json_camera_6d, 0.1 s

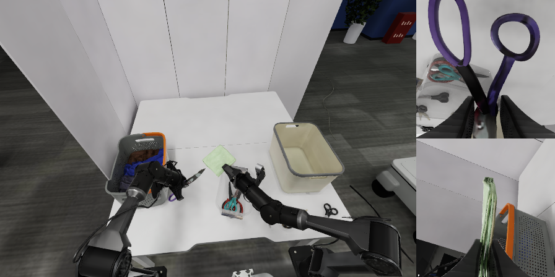R 74 115 719, -62 -54 57, 28 53 80, 6. L -101 186 776, 41 37 83, -35 -78 52, 24. Camera 936, -3 -69 -73
{"right": {"position": [0.074, 0.115, 0.719], "rotation": [0.737, -0.654, 0.171, 0.280, 0.526, 0.803], "gripper": 0.006}, "left": {"position": [-0.101, 0.186, 0.776], "rotation": [-0.841, 0.507, 0.186, -0.352, -0.776, 0.523], "gripper": 0.024}}

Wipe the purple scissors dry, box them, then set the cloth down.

{"right": {"position": [0.084, 0.111, 0.716], "rotation": [0.728, -0.666, 0.160, 0.298, 0.518, 0.802], "gripper": 0.000}, "left": {"position": [-0.101, 0.185, 0.777], "rotation": [-0.845, 0.501, 0.187, -0.346, -0.779, 0.524], "gripper": 0.000}}
